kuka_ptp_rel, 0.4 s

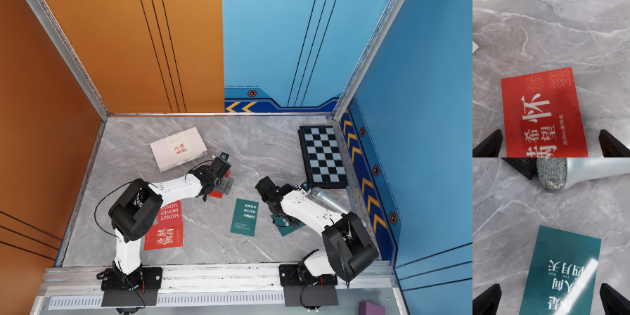R joints 32 82 44 -53 32 83, 227 -272 58, 26 -46 -85, -79 -61 8, 93. L joints -43 114 72 -17 -15 -13, 372 15 34, 54 -15 -83, -42 -90 -11, 94. Camera -124 -32 991, 53 -3 -85, -2 -100 2

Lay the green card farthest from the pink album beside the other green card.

R: PTP_REL {A1 0.00, A2 1.72, A3 -0.95, A4 0.07, A5 -0.03, A6 0.96}
R: GRIP(94.0)
